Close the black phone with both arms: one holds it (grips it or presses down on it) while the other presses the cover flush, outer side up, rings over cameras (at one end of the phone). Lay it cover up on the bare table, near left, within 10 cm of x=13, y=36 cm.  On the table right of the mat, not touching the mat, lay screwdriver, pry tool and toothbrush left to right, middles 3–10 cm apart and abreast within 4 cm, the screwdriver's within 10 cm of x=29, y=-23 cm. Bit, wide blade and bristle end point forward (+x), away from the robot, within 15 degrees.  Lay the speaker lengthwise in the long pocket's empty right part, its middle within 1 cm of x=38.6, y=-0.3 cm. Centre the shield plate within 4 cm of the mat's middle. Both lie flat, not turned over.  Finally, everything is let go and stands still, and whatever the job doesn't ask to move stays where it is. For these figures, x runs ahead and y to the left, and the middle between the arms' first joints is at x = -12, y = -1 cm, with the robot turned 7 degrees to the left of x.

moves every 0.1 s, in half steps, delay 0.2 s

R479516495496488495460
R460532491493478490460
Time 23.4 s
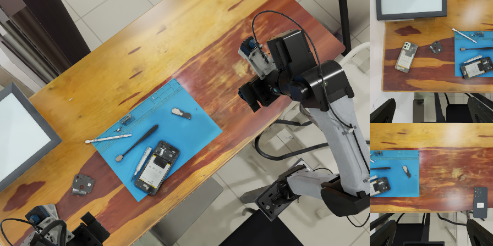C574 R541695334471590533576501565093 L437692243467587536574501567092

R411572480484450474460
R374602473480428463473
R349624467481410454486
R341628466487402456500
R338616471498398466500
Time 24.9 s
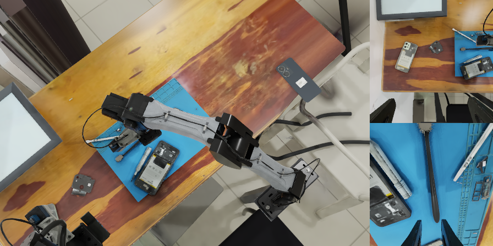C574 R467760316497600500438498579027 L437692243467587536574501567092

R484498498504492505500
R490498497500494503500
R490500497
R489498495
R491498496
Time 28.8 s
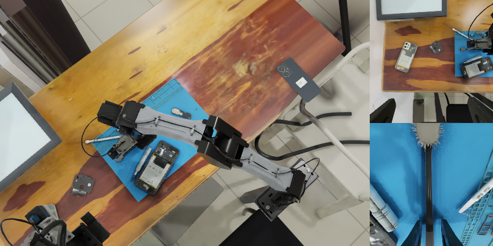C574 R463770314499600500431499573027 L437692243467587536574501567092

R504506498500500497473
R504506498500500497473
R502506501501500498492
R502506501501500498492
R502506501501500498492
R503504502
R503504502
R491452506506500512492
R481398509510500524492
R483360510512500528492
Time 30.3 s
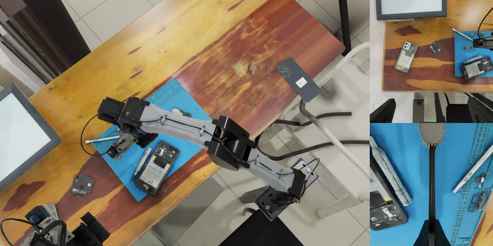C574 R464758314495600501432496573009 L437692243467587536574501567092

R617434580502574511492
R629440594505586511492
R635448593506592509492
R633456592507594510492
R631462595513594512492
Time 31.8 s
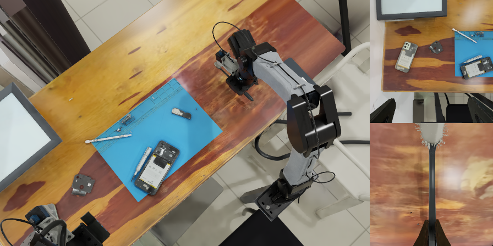C574 R544760357496600506575499566009 L437692243467587536574501567092

R518550503489510495492
R509522509496504495492
R504502518
R503494520506502499492
R503494520506502499492
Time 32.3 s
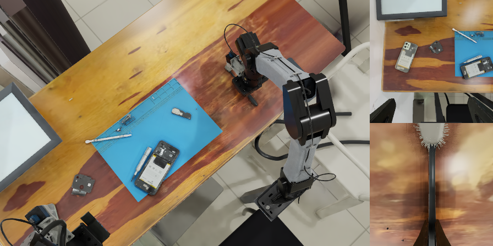C574 R550771356500600496582502557009 L437692243467587536574501567092

R505494521506502499492
R505494521506502499492
R505494521506502499492
R503494520506502499492
R503494520506502499492
R505494521506502499492
R503488510506502499514
R500484500506502499513
R498440513520502503510
R500398530536502504500
R499370539544502507500
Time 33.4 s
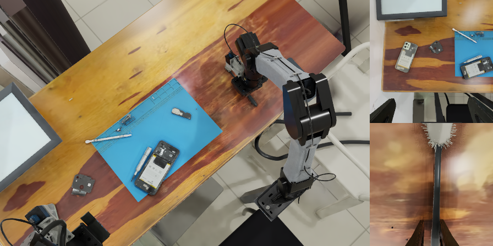C574 R549771355497600495583505556021 L437692243467587536574501567092

R496354549550502509500
R484394525536490504500
R472438502521480495500
R434468465508450489500
R402476438505426486500
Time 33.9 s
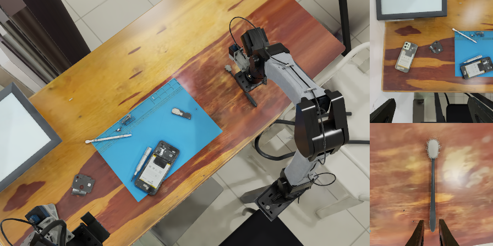C574 R547758357493599509582501557021 L437692243467587536574501567092

R379480422505408486500
R374486415504402488500
R372490417506398492500
R369490422506396495500
R359482432513396502500
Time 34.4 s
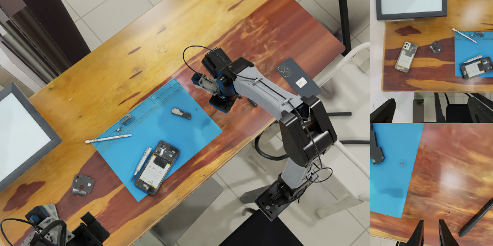C574 R526759338498600500545501589021 L437692243467587536574501567092

R348476437516396509500
R345472437516394512500
R344468436517394515500
R342464435517394517500
R340462431517392517500
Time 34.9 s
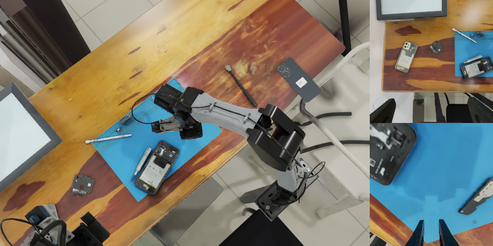C574 R499764318501600497478503598021 L437692243467587536574501567092

R346460433516398519500
R354462436514402518500
R384462452513420517500
R405464468511436515500
R441474486509458511500
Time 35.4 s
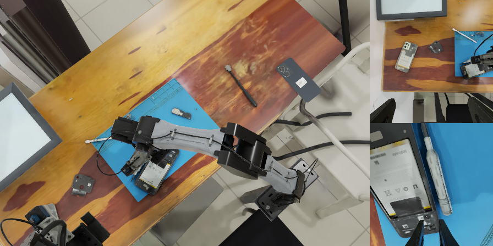C574 R472764300498600499424499566021 L437692243467587536574501567092

R460486498507474508500
R473488503505484506500
R475484504507490508500
R472472504507492510500
R472470504507492510500
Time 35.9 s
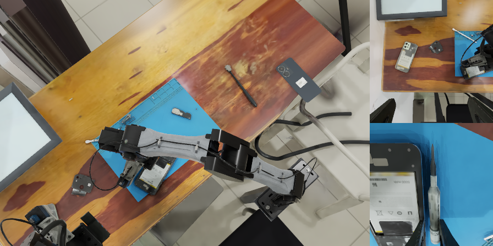C574 R466768297500600498413501549021 L437692243467587536574501567092

R472470504507492510500
R472470504506492512500
R472470504506492512500
R475470504507492510500
R478472504507494510500
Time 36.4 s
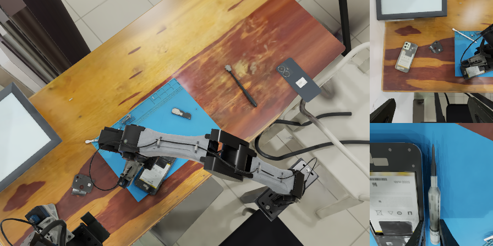C574 R466768297500600498413501549021 L437692243467587536574501567092

R483478503507496508500
R492482504504498505500
R494484505
R498486503
R498488503
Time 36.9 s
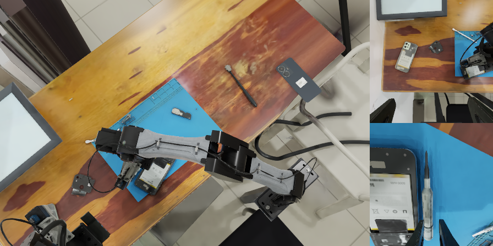C574 R464766297498600500411498546021 L437692243467587536574501567092

R496488502
R496488502
R496488502
R496488502
R496488502
R496488502
R499492502
R499496502
hold
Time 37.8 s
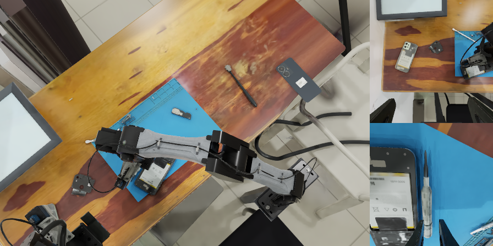C574 R463765297497600501411497545021 L437692243467587536574501567092

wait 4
R504504498
R505504496
R508508496
R511512495498502496500
R514516495498502493500
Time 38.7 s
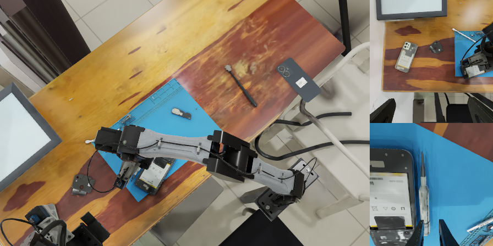C574 R463764297495600501411495545021 L437692243467587536574501567092

R515520493499502492500
R516524495499502492500
R516528495497502490500
R518530493497502490500
R518532493498502489500
R515534493498502489500
R514536495498502489500
R511538495497502488500
R510540497497502488500
R506542499497502488500
R506544499497502488500
R510548497498502486500
R511546498498502486500
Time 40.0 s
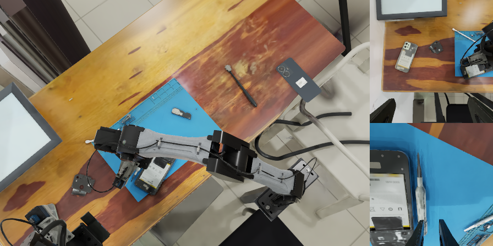C574 R462764297494600501411494545021 L437692243467587536574501567092

R511544498497502488500
R511542498497502488500
R512540497497502488500
R512540497497502488500
R512542497497502488500
R510536497498502489500
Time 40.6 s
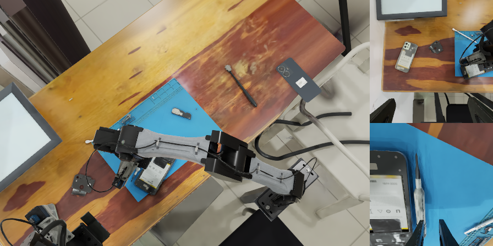C574 R461765297495600501411495545021 L437692243467587536574501567092

R510528497499502492500
R512526497499502492500
R515526496499502492500
R515526496499500492500
R512518497498500493500
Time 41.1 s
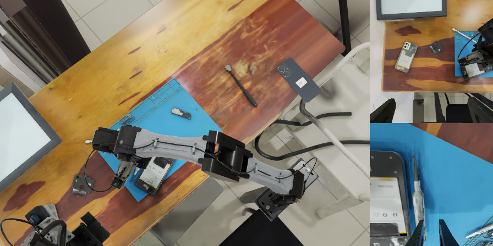C574 R461767298496600501411496546021 L437692243467587536574501567092

R508508499498502496500
R511500498500502497500
R511492495500500500500
R516492495
R523490492
R527492490
R525494489
R517498490
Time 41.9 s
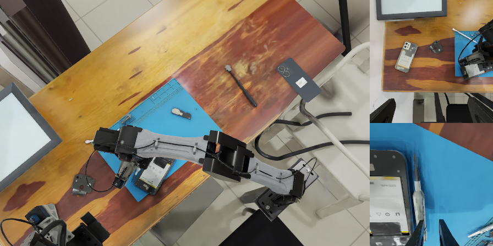C574 R462767297497600501412497547021 L437692243467587536574501567092

R517500490
R514504491500500497500
R513506492
R510508493499500494500
R510510493499498494500
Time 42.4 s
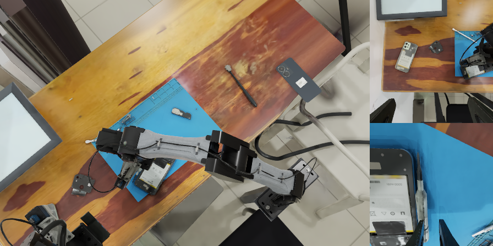C574 R463767297496600501412496547021 L437692243467587536574501567092

R508510493
R506510495
R506510495
R506510495
R506510495
R506510495
R506510495
R506510495
R506510495
R506510495
R505516494498498493500
R505520494499496492500
R500520497498496493500
R496520499499498494500
R492520501
R490520503
R486520505
